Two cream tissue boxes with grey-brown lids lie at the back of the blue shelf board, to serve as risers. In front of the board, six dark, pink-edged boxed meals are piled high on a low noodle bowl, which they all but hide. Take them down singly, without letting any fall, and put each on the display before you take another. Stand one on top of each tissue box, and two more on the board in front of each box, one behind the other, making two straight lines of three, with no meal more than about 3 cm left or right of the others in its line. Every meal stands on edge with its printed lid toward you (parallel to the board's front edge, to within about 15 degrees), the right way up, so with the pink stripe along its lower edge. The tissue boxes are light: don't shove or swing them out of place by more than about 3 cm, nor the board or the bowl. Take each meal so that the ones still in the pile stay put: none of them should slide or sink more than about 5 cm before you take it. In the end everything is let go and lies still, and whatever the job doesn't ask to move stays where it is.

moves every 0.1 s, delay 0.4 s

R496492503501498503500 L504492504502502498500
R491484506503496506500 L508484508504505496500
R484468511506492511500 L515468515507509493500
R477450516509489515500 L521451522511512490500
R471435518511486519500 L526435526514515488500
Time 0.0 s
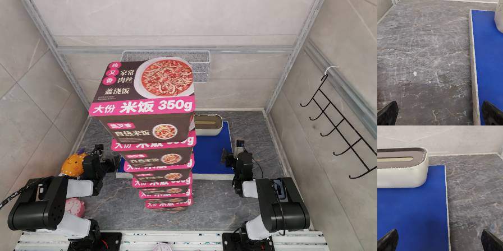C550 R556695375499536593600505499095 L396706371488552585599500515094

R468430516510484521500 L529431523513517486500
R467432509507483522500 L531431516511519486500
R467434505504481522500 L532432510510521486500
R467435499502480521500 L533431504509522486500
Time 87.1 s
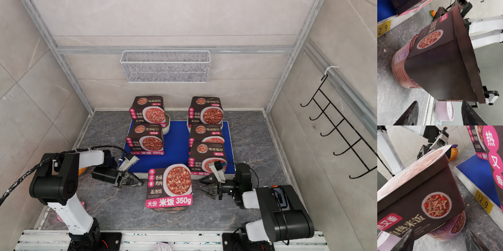C550 R510688327401509508512553584059 L452687326596519481510409460049

R498497494502495502500 L502501492489502500500
R498498494502496501500 L502501492489501500500
R498498495502496501500 L502501492490501500500
R498499496502497501500 L501500493492501500500
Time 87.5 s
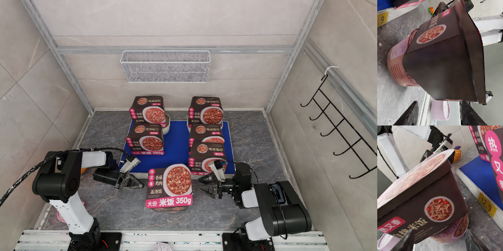C550 R510687327400507506509555583059 L453688325596517479509407465049

R499499497 L501499495494501500500
L500499497496501500500
hold
hold
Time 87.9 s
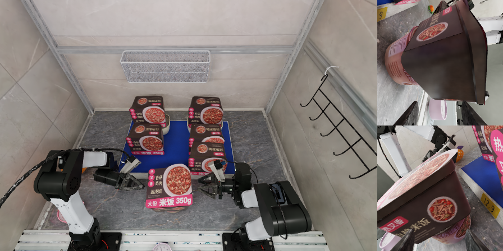C550 R509687326400506504506554584059 L453688324596516477509405469049

hold
hold
hold
hold
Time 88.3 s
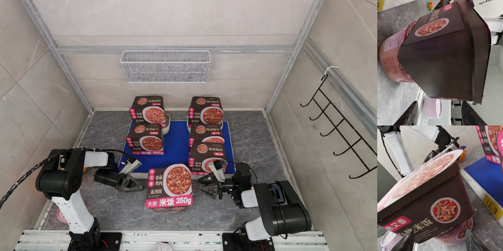C550 R509686326400505502505553585059 L453688322596515476509404475049

R491501499499496500500 L509501501500502498500
R481501499499492499500 L519501501500504496500
R475499497500489499500 L527497505501503493500
R474496499502490500500 L529493510503500490500
R482497499501494500500 L521489515503496489500
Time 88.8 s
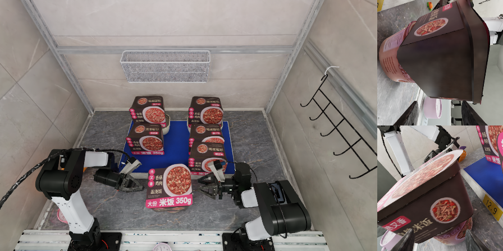C550 R509686326400505502504553585059 L453688322596515476508404474049

R489498500501497500500 L515489517503494490500
R492493499 L512484518502493490500
R492490499500497500500 L512479518502493490500
R491486499 L511475517502493491500
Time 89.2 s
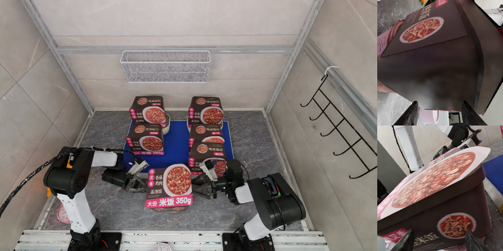C550 R502686324401505488492551586059 L461688321595510469502403475049

R491482498501497499500 L511471516502493491500
R490475496505497500500 L509466512506494491500
R488470494510497501500 L507461509511494492500
R486468491517496502500 L504458505517495492500
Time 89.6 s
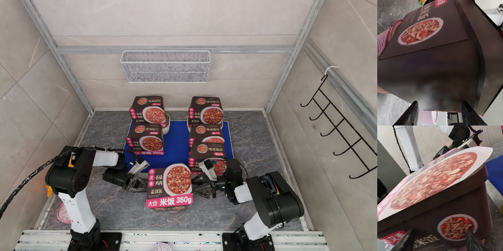C550 R502685324401505489493552585059 L461687321595509469502403477049

R484469489520495502500 L501459501520496493500
R484471488521495502500 L499462498522496493500
R484472487522495502500 L499463496522496494500
R485473488522496502500 L499464497523496493500
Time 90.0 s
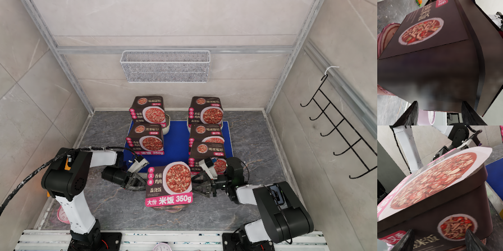C550 R501679323401506490493546588059 L460681321595511470502404471049

R485474490523496502500 L499464499525496492500
R486476493523497502500 L500467503525496491500
R486477495524497502500 L500468505526496490500
R486478496524498501500 L500469507526497490500
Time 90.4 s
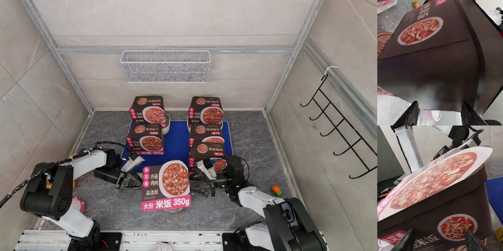C550 R499673321401506489491529595059 L458675319594518472503412453049

R486479498525498501500 L500470508526498490500
R486480499525499501500 L501470510527498490500
R486480501526499501500 L501470511527499490500
R485480502527499501500 L501469513528499490500
